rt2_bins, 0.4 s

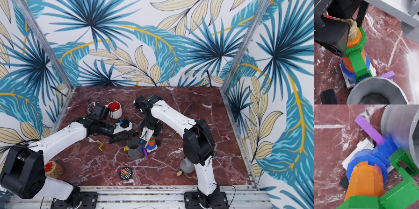R 281 -45 128, -9 4 -100, 41 91 0, 47. L 258 61 159, 0 -82 -57, -100 0 0, 23. Camera -109 -65 883, 62 -1 -78, 0 -100 1

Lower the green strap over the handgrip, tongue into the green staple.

0 126 130 126 125 126 131 162 128 128 128 128 128 128 192
